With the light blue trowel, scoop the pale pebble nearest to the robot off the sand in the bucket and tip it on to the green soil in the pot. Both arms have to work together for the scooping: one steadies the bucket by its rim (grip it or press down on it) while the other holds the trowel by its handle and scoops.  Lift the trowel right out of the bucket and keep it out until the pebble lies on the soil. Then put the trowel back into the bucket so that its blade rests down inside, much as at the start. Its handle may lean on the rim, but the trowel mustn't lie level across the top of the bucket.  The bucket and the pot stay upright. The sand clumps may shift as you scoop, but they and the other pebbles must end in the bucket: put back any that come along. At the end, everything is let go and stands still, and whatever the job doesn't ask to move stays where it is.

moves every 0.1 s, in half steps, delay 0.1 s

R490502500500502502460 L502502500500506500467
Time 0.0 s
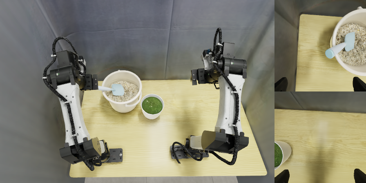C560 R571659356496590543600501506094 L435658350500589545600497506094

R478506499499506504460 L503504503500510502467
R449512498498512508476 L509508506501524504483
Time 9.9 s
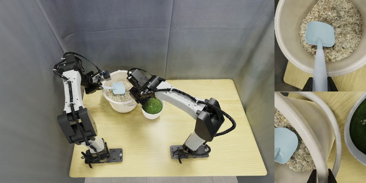C560 R491693350469591527567541438015 L448681361544586527527516405021

L518512492488506491490
L516508494489504493490
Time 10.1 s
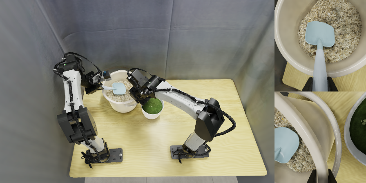C560 R491693350469591527567541438015 L448682361546586525526514404021

L510502494495502497490
L505496497
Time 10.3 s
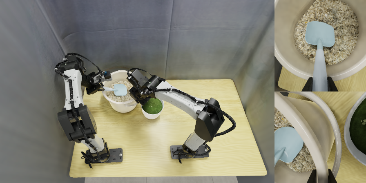C560 R491693350469591527567541438015 L450683360547585522525510404021

L500494500
L500494502
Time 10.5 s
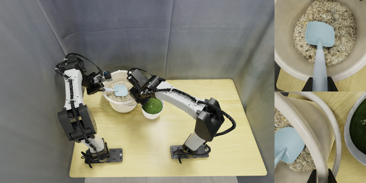C560 R491693350469591527567541438015 L450683360548585521525509404021

L500496502
hold
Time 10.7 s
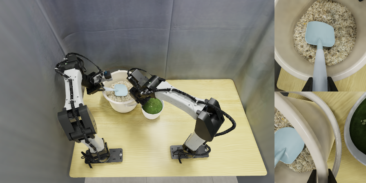C560 R491693350469591527567541438015 L450682360548585521525510404021

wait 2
L502508499499500498490
L505518497498500493490
L507522498498500493490
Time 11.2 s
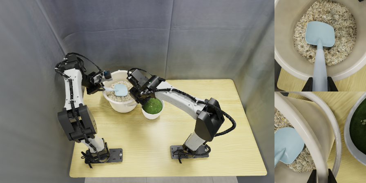C560 R491693350469591527567541438015 L450682360548585521525510404021

L509528498495500495490
L508526502
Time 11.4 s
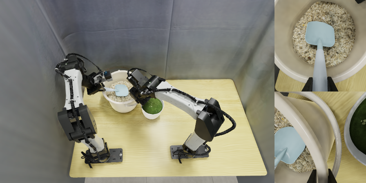C560 R491693350469591527567541438015 L451683359550584520525508404021

L509522506500500502490
L511524507500500500490
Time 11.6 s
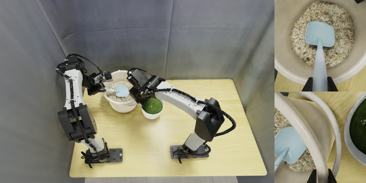C560 R491693350469591527567541438015 L452684359550584520525508403021

L511524505499498498490
L510524502499496496490
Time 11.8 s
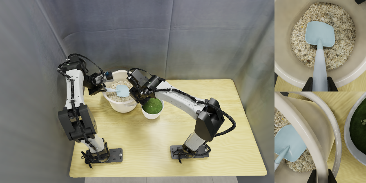C560 R491693350469591527567541438015 L453684360550584520524509403021

L510522502500496494490
L512520503500498494490
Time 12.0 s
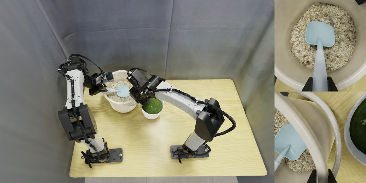C560 R491693350469591527567541438015 L453685360551584520524508403021

L512518503502498492490
L514518503502498492490
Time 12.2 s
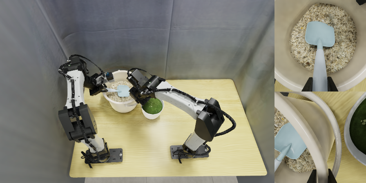C560 R491693350469591527567541438015 L453686360552583520524508403021

L514518501502498492490
L512516501500498494490
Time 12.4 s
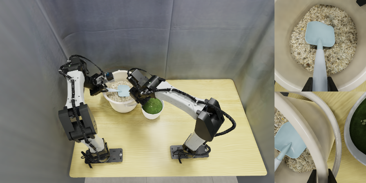C560 R491693350469591527567541438015 L454686360553582521524509403021

L510514500
L508514500
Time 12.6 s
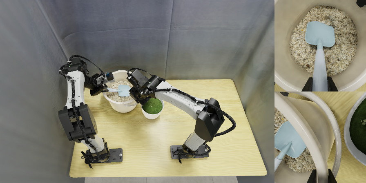C560 R491693350469591527567541438015 L454686360554582521524509403021

L508514500
L508514500
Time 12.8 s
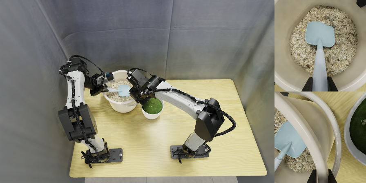C560 R491693350469591527567541438015 L454686360554582521524509403021

L506514500
L504512499
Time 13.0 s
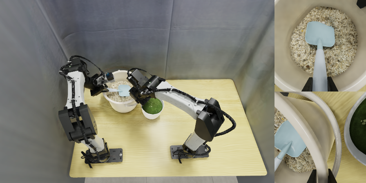C560 R491693350469591527567541438015 L455686360554581522525509404021

L504512499
L504512499
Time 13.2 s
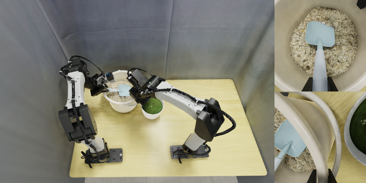C560 R491693350469591527567541438015 L455686361555581522525509404021

L502512499
L502512499
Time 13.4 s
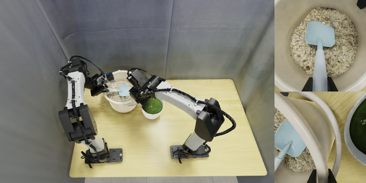C560 R491693350469591527567541438015 L455687361555581522525509404021

L502512499
L502510499
L502510499
L502510499
L502510499
L502506500
L502502500
L501498502498498501490
L503494503497500503490
L505490503495498503490
L507488504495498505490
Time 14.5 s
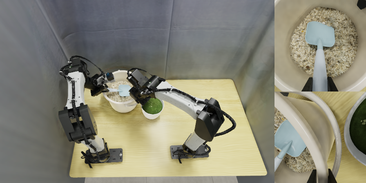C560 R491693350469591527567541438015 L455687361554581522525509404021

L510488502495498505490
L510488502495498503490
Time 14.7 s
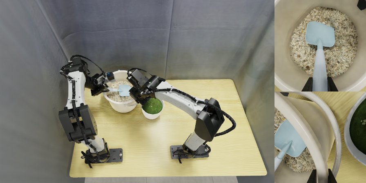C560 R491693350469591527567541438015 L455686361553582521526508404021

L508490502
L508490502
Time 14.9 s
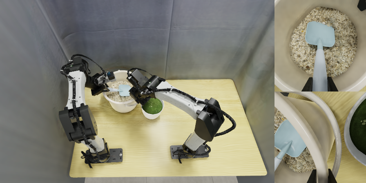C560 R491693350469591527567541438015 L456686361553582521526508404021

L505492503
L505492503
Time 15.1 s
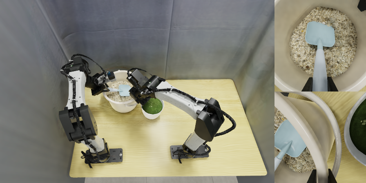C560 R491693350469591527567541438015 L456686361552583521527507404021

L505492503
L505492503
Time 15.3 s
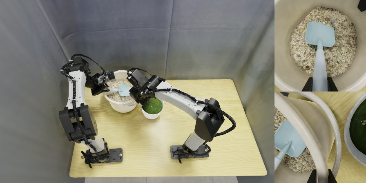C560 R491693350469591527567541438015 L456686361552583521527507404021

L505492503
L504494501
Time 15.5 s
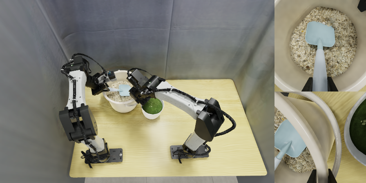C560 R491693350469591527567541438015 L456685361551583521526507404021

L504496501
L504496501
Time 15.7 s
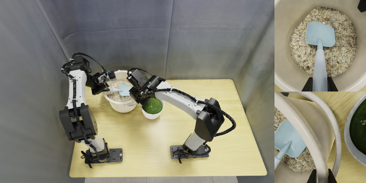C560 R491693350469591527567541438015 L456685361551583520526507404021

L504496501
L504496501
L502496500
L502496500
L502498500
L502498500
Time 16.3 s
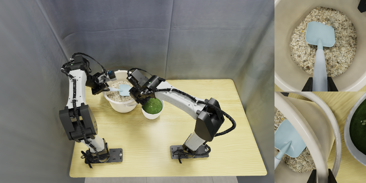C560 R491693350469591527567541438015 L456685361551583520527507404021

L502498500
hold
L504498499499498496490
L504498499495496495490
L505496497490490489490
L507496496487486486490
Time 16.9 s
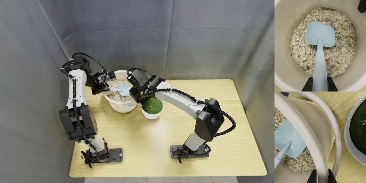C560 R491693350469591527567541438015 L456685361552583520527506404021

L508494494484484482490
L508494492484482480490
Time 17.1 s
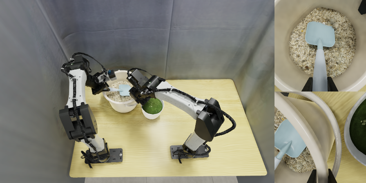C560 R491693350469591527567541438015 L456685361552583519530503405021

L508492492485480478490
L509492490487480478490
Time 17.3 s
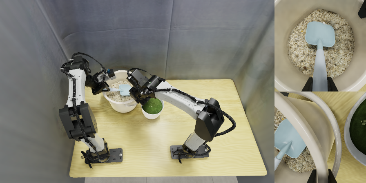C560 R491693350469591527567541438015 L457685361556581518533498406021

L498498485486480482490
L488508481482480489490
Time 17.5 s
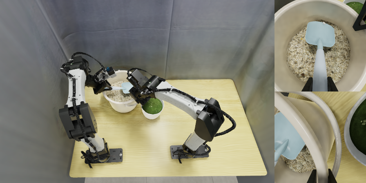C560 R491693350469591527567541438015 L460682361562576519536494407021

L481514477484478492490
L477516476485478492490
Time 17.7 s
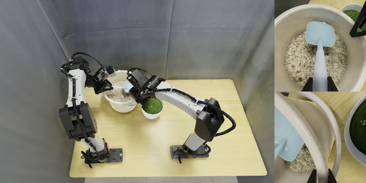C560 R491693350469591527567541438015 L461682361566572519538490408021

L476512473489478493490
L476504473493478494490
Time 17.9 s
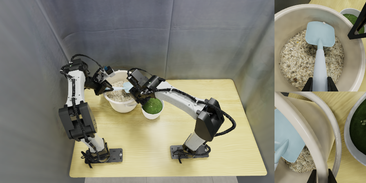C560 R491693350469591527567541438015 L461683359570569519541483411021

L477498478499480498490
L478498480502482500490
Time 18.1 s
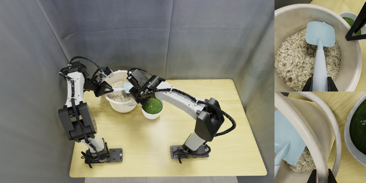C560 R491693350469591527567541438015 L462683358572566520544478413021

L477502486502486507490
L475508492503490511490
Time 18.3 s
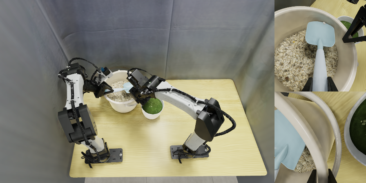C560 R491693350469591527567541438015 L462682357574564521546476414021

L474508496505492514490
L474510498505492514490
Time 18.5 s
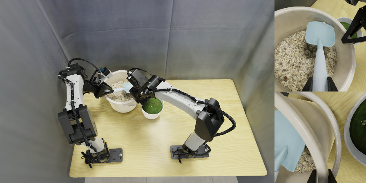C560 R491693350469591527567541438015 L462681356574563522546475415021

L474510498505492514490
L474510498507494514490
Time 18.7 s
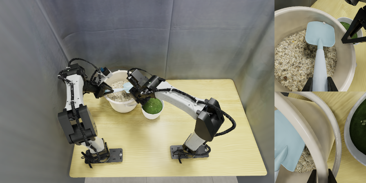C560 R491693350469591527567541438015 L462682356574563522547475415021

L478508497505496514490
L482510498503498513490
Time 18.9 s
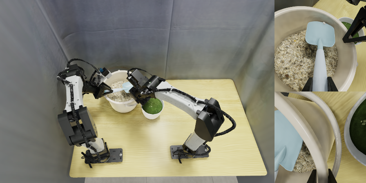C560 R491693350469591527567541438015 L461681356573563525548477416021

L486512499500498510490
L490512498498500508490
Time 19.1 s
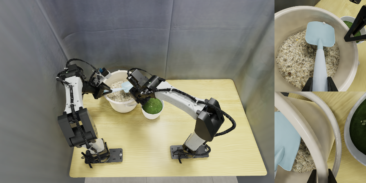C560 R491693350469591527567541438015 L460681356572565526549479416021

L494506499
hold
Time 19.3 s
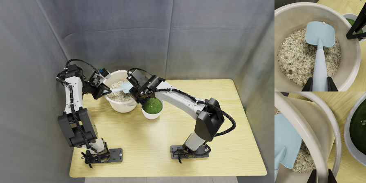C560 R491693350469591527567541438015 L459682356570566526550480416021

hold
hold
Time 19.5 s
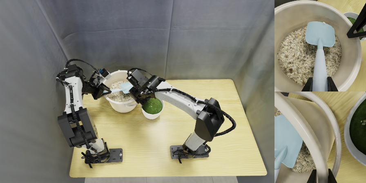C560 R491693350469591527567541438015 L459683356569567526550480416021

hold
hold
R500500500500500502536 L500496498
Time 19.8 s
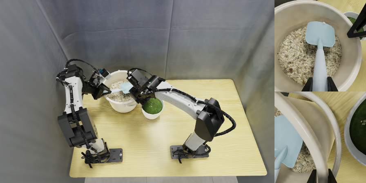C560 R491693350469591527567541438015 L459683356569567526550480416021

R500500500500500502536 L500494498500500498490
R496502493495502505521 L500488498501500496490
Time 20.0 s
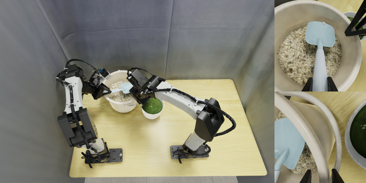C560 R492693351471591530569542440040 L459683356569567526550480416021

R492504484490504508500 L501482496503498495490
R495482480490504508500 L499474496504498493490
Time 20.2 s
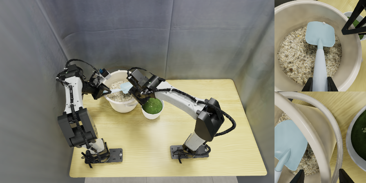C560 R492692352472591531569542441051 L458683356569567526551480416021

R495460478490504508500 L502466492504498491490
R508432477490504508500 L504462491505498489490
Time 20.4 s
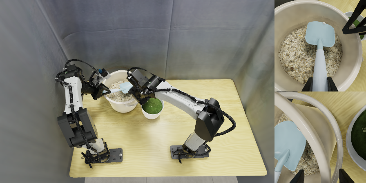C560 R492692352471590532568542441051 L458683356569567527552480417021

R522418470488504505500 L506460491507498487490
R534420463487502501500 L508460492507500487490
